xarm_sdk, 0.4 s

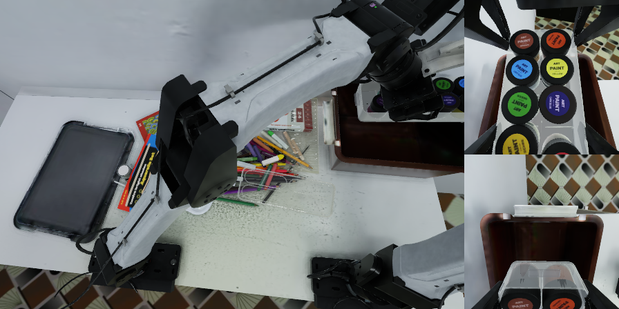R 318 -404 223, -3 -16 -99, -100 1 3, 77. L 321 -305 204, 0 -80 -60, -100 1 -2, 77. Camera 50 2 557, 36 8 -93, 8 -100 -5
right.set_servo_cartesian([317.6, -404.5, 222.9, 178.5, -9.2, -90.3])
right.set_gripper_position(692)
left.set_servo_cartesian([321.3, -304.5, 204.1, -177.7, -52.8, -92.6])
left.set_gripper_position(694)

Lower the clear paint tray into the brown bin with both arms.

right.set_servo_cartesian([323.0, -408.1, 177.3, 180.8, -7.1, -90.9])
right.set_gripper_position(574)
left.set_servo_cartesian([319.4, -309.2, 172.5, -179.7, -52.2, -92.0])
left.set_gripper_position(575)
